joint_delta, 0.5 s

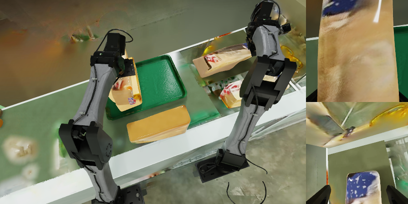R joints -34 127 116 -41 22 63, 439 -601 144, 25 -62 -75, -91 12 -40, 91. L joints -23 120 118 -59 -14 -15, 488 62 182, 53 5 -85, -7 -99 -10, 84. Camera 3 2 770, 44 -5 -90, -30 -95 -9

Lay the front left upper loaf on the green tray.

R500500500500500500501 L503510550520486489459
